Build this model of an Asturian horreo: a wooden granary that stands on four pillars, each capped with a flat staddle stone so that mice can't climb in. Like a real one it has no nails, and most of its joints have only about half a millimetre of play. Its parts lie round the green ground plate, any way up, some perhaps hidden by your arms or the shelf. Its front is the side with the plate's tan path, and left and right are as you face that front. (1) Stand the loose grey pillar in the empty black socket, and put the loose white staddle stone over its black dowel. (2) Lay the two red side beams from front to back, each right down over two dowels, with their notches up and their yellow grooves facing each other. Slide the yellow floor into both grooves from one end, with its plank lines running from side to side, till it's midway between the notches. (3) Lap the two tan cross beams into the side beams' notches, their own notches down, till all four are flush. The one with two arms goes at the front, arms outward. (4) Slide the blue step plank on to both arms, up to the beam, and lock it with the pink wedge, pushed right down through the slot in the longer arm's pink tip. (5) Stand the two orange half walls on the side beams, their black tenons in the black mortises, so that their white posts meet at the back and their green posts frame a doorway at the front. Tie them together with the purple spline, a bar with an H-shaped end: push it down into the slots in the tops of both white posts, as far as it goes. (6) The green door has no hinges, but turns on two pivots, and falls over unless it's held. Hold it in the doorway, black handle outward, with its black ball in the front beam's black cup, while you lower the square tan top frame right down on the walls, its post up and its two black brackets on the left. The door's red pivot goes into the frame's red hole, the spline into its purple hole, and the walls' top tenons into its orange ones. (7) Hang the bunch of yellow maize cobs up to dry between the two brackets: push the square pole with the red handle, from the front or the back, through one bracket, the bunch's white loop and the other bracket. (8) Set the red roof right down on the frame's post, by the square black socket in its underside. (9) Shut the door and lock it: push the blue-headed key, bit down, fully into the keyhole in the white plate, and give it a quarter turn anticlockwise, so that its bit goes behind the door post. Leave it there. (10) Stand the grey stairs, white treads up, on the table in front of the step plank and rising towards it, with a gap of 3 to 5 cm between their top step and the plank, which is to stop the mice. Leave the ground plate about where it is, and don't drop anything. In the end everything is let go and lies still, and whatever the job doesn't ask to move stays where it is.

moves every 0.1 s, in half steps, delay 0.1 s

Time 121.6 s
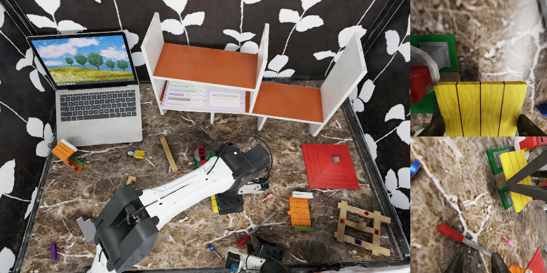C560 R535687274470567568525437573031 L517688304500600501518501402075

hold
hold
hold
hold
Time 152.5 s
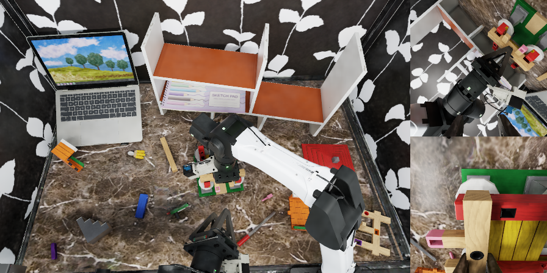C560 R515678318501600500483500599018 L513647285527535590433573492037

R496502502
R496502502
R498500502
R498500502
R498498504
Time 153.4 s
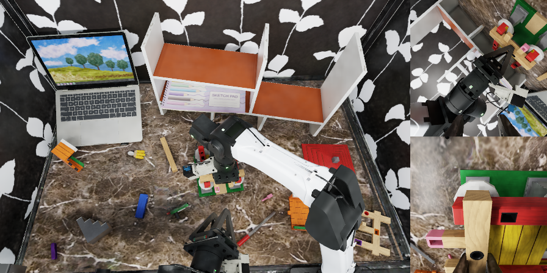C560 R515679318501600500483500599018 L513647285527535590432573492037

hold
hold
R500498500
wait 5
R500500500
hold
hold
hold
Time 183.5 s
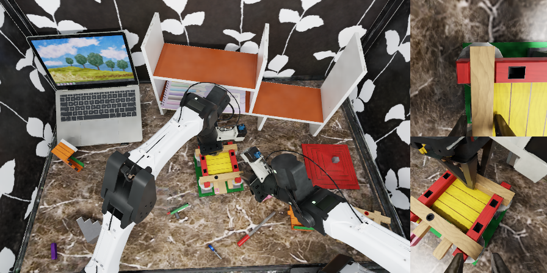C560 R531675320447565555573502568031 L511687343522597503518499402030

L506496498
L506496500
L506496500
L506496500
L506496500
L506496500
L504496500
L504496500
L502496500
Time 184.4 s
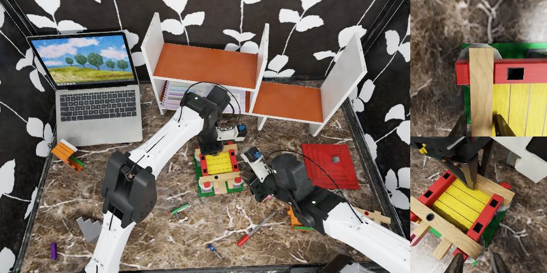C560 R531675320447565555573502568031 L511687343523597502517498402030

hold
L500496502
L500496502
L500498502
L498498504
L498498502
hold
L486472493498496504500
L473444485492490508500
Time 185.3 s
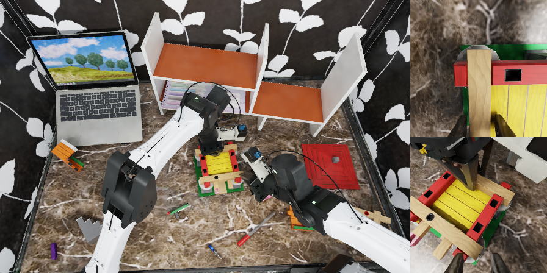C560 R531675320447565555573502568031 L511686342524597501517497402030

L435438480485460509500
L399450477481432511500
L354482454475404517520
L337484445481390519520
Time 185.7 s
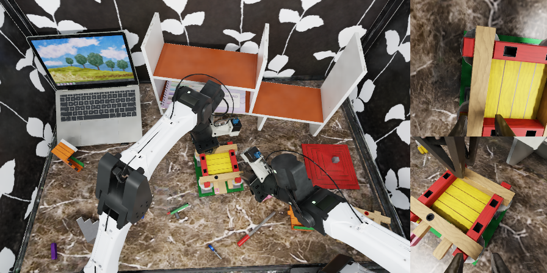C560 R531675320447565555573502568031 L500682339519598496540489409037

L341484431491388520512
L352488428501390520500
L360502418505392520500
L365514413509394521500
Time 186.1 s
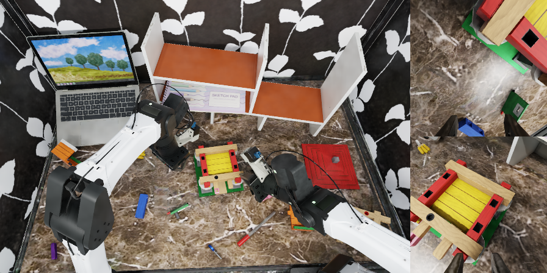C560 R531675320447565555573502568031 L474682323509599495582490444049

L377526411513402519500
L387532412515410517500
L419544440515434511500
L446556465516456509500
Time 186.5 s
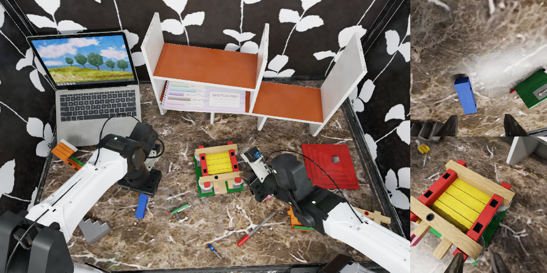C560 R531675320447565555573502568031 L455687304502600497599497483049

L469558482508478506500
L479556485502490506500
L484532495502494506500
L488518499504496506500
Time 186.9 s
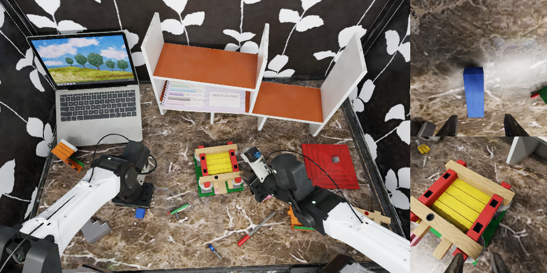C560 R531675320447565555573502568031 L452696300501600498600499490049

L490508501504496506500
L488506499502496506500
L488506495500496506500
L488506495500496506500
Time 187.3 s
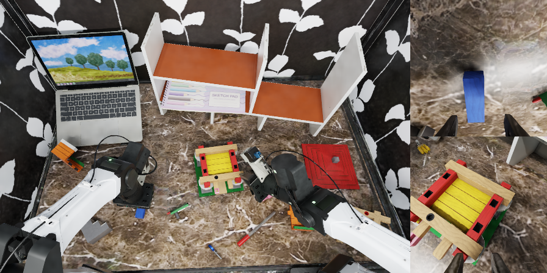C560 R531675320447565555573502568031 L452696301501600499600499491049

L488506495500496506500
L492504498
L494500500
hold
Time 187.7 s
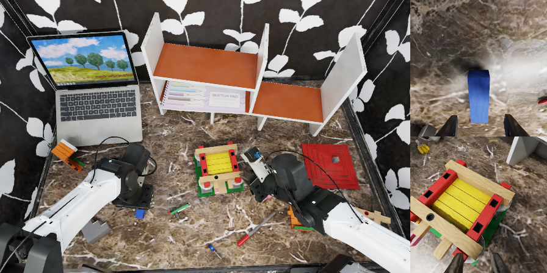C560 R531675320447565555573502568031 L451697301498600499600501492049

hold
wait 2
L500514498500500498491
L500526498500500498491
L500532498500500498493
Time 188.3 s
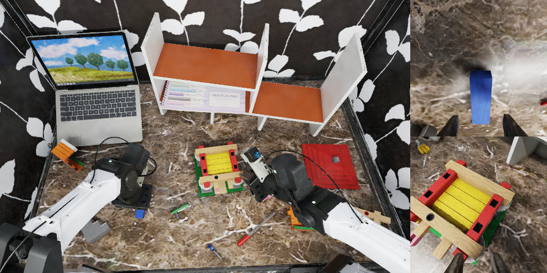C560 R531675320447565555573502568031 L450698300498600498600502493042

L502530504
L504526506
L504520506
L506520506
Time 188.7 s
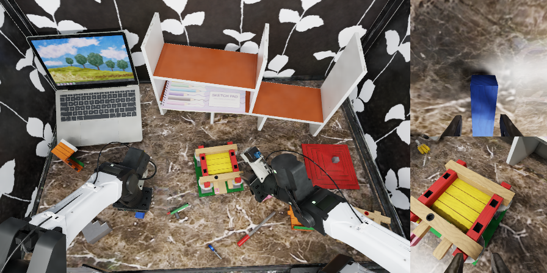C560 R531675320447565555573502568031 L450702300498600498600502493040

L504520504
L504522504
L504518502
L504512504
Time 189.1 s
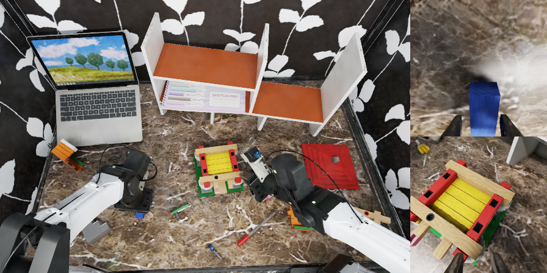C560 R531675320447565555573502568031 L450705300498600499600502493040

L504506502
L504504500
L504504500
L502504498
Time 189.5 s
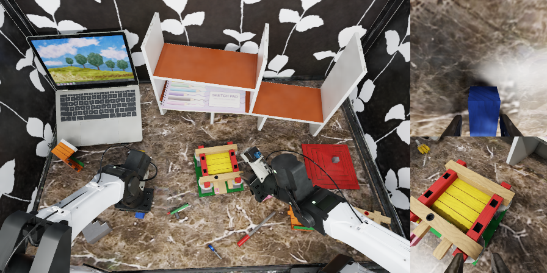C560 R531675320447565555573502568031 L450705300498600500600502493040

L502504498
L502502498
hold
hold
L502500500500502500469
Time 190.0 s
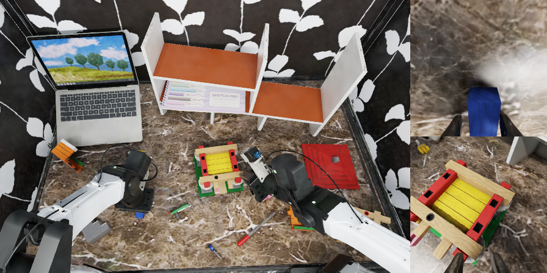C560 R531675320447565555573502568031 L450706300498600499600502493040

L502500500500502500469
L502500500500502500480
L502500500500500500487
L502500500500500500487
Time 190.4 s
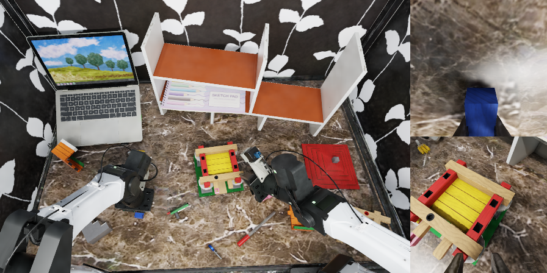C560 R531675320447565555573502568031 L450706300498600499600502493023

L502500500500500500487
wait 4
R494486498495526522540 L506470498498502496490
R490470493490550546540 L510442497496504492490
R481448479482568573540 L556412537526516467490
R472428468479574593529 L600392582559530445490
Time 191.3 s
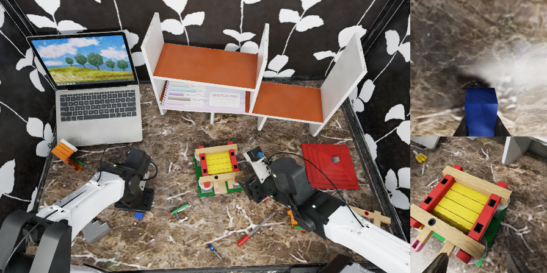C560 R530672317447560561581515556075 L452702301502600499600498491023

R472412470478572605517 L627380599582540430490
R473404475476570609507 L642376606592548425490
R481396481474566611500 L643368588592552427490
R483390485474562611500 L640354578594556429490
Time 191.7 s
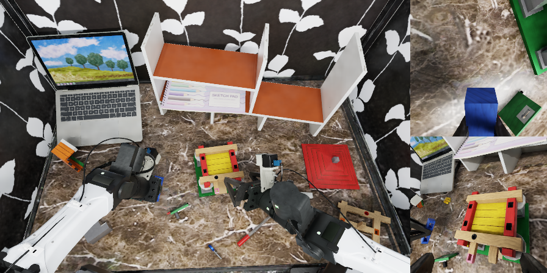C560 R523659310443540572576558529092 L470687314537588531591473468023

R491382487474556611500 L637326565598556431490
R493370490474552613500 L631302553602556431490
R491354489478544613500 L624286533604556434490
R489346485480538611500 L615276516604558434490
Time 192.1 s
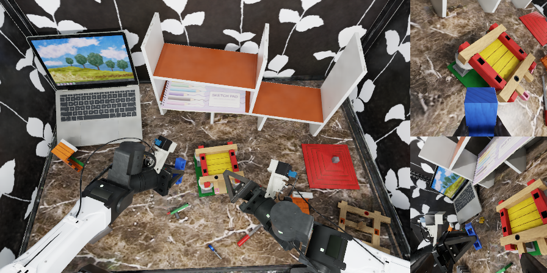C560 R520644306445521580542591505092 L489667322569554547569466436023

R482372495485524587500 L602282498598556437490
R474398507488514565500 L591288485593554441490
R474446529494508534500 L575326478575546450490
R472482539497506512500 L563352479562540459490
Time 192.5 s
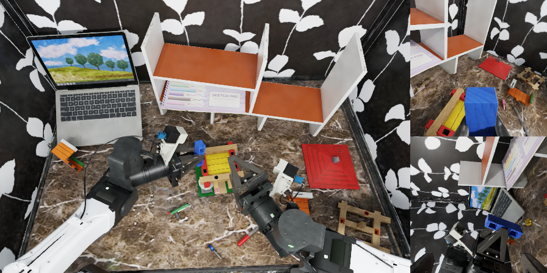C560 R516628306447506584507600497092 L503644322590516541543480412023

R482496529 L547384487546530468490
R487492515 L536404494535522476490
R492482504 L522426493527514483490
R492480502502498506500 L514440493521508487490
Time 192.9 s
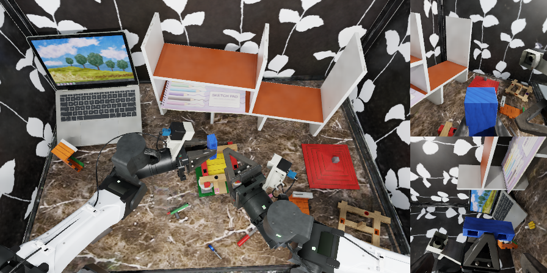C560 R514629309449508586508600496092 L509636322595503531531487406023

R492482502 L508446492519506489490
R492482502 L506450494517504491490
R494486502 L504454494517504491490
R496496502 L504454496517502491490
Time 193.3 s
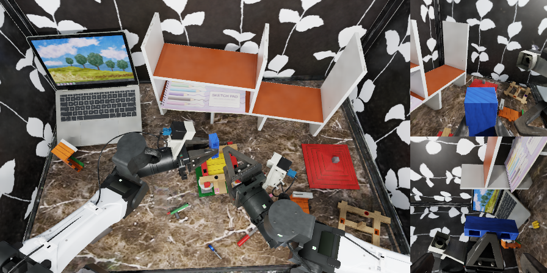C560 R514627310448506585506600497092 L510634322595501530530488405023

L504460496514502493490
L502472496508502494490
L500486498
L500496498
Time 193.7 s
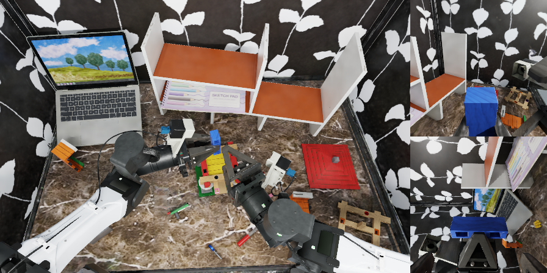C560 R513627310448506585506600497092 L510629322596495529528493404023

hold
hold
hold
R493500514
R487500523
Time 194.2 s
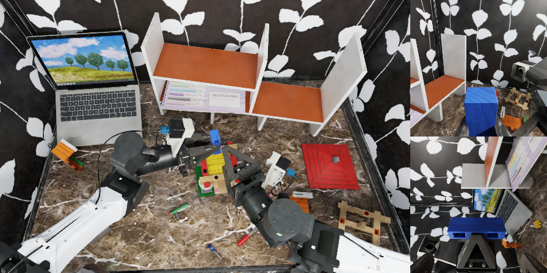C560 R513627310448506585506600497092 L510629321596495529528493404023

R482500529500498498500
R481498523
R485494517
R485494511
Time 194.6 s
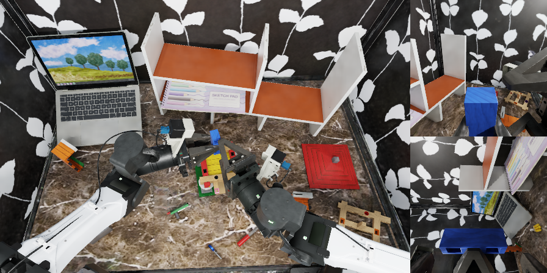C560 R511628315449507585507600496092 L510629321596495529528493404023

R487494511
R487496511
R487496513
R491496510
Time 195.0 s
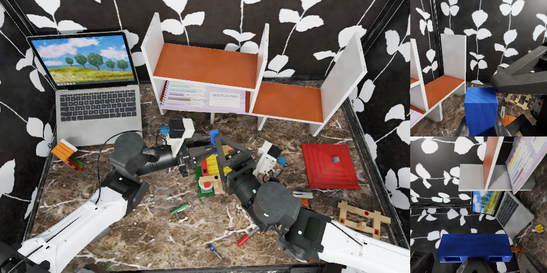C560 R509628317448507585507600496092 L510629321596495529528493404023

R494496506
R496496502
R498496500
R498496500
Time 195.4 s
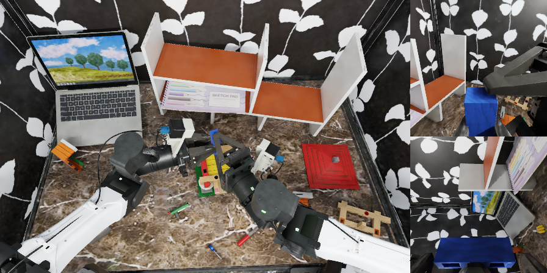C560 R509628318448507585507600496092 L510629321596495529528493404023

R498496500
hold
hold
R500500500502500498467
R500500500502500498467
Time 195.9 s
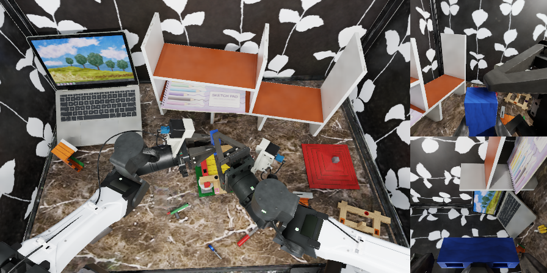C560 R509627318448506585506600496081 L510629321596495529528493404023

R500502500502500498479
R500500500500500500487
R500500500500500500487
R500500500500500500487
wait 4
L500502500500500502516
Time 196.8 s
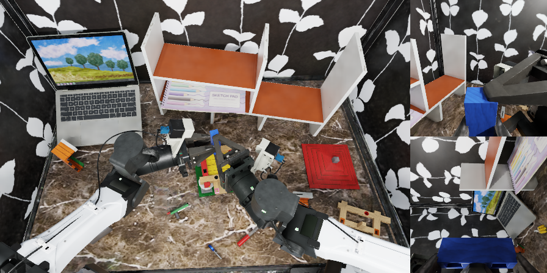C560 R509627318448506585507600497073 L510628321596495529528493404023

L500502500500500502516
L500502500500500502513
hold
L498496500
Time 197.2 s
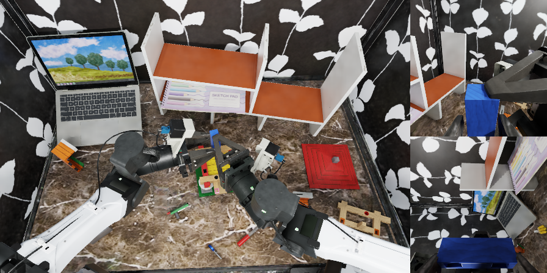C560 R508627318448506585507600497073 L510629321596496529528492405037

L498494500
L500494500
L488498497
L476500495
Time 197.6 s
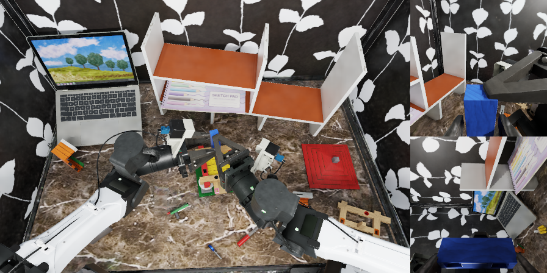C560 R508627318448506585507600497073 L510629321596496529528493404037

L466500490
L462508490
L466512492
L472514494
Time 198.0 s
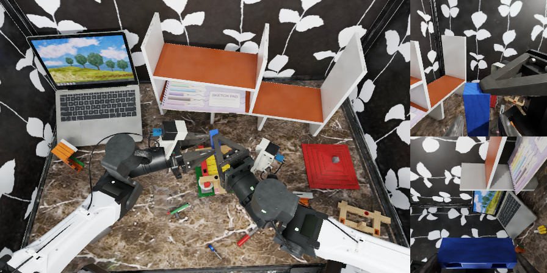C560 R508627318448506585507600497073 L506627319596495529528495404037

L476514495
L476514495
L476514495
L476512497
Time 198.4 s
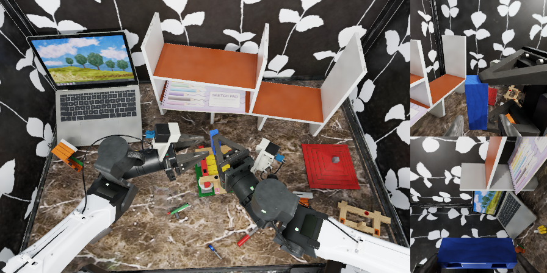C560 R508627318448506585507600497073 L503628318596495528528495404037

L482512499
L488512499
L492512500
L492512502494500500500
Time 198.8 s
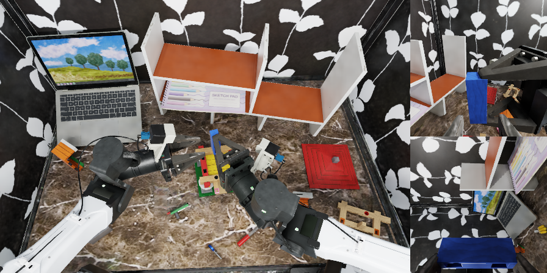C560 R508627318448506585507600497073 L501628318596495528528495404037

L492512502
L492512504494498500500
L494508502
hold
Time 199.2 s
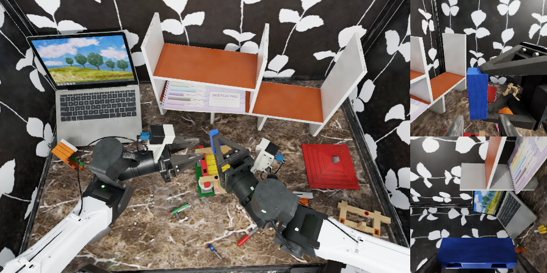C560 R508627318448506585506600497073 L501629318596496528528493404037

hold
hold
hold
hold
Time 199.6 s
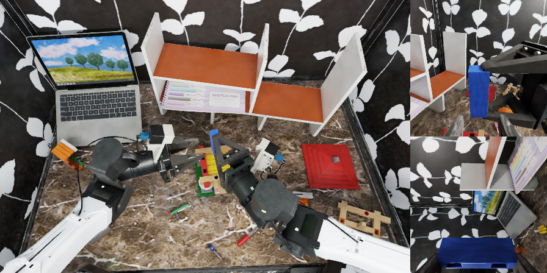C560 R508627318448506585506600497073 L501629318596496529528492404037

L494548494481490515500
L491600485460480530500
L485648473440476541500
L486680467425478546500
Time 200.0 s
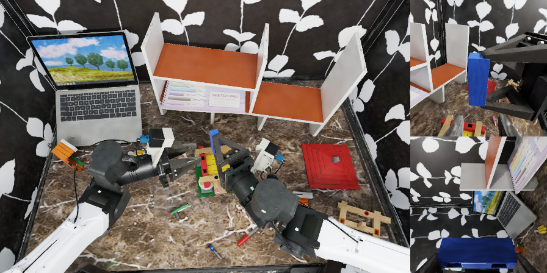C560 R508627318448506585507600497073 L499637316594507534535484408037

R508518498509506478490 L486698469414482543500
R516536497518512457490 L486702471408484539500
R521574487524516427490 L483694473408484533500
R523610477525518407490 L483688473406484529500
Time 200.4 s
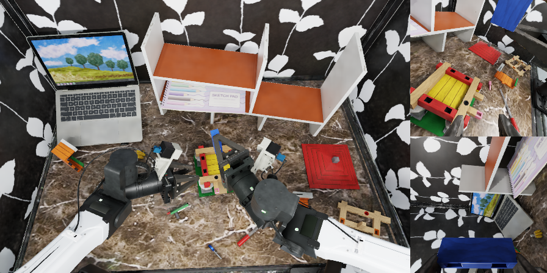C560 R510630318451508587519598502073 L496664312587537533548456424037

R522636467524516395490 L485658473419486524500
R526642463522516391490 L487628475431486518500
R534636462522514391490 L489594479449490513500
R538630458524514391490 L493574484461494512500
